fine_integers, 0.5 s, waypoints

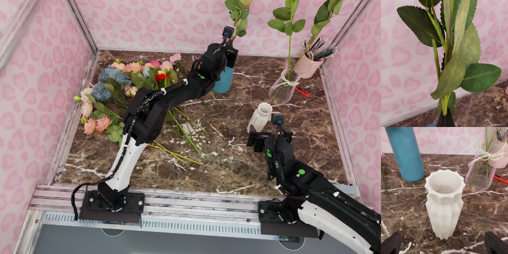R 254 -209 157, 92 2 -39, 3 -100 2, 91. L 565 -81 244, 91 -40 -6, -40 -92 -4, 0. Camera -122 28 871, 46 3 -89, 6 -100 0
25411,-20933,15679,-26160,-487,-17359,9148,56530,-8092,24436,20659,-4692,19585,4

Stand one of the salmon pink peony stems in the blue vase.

25470,-20947,15685,-26214,-480,-17184,9148,56664,-7934,24960,20232,-4610,19821,0
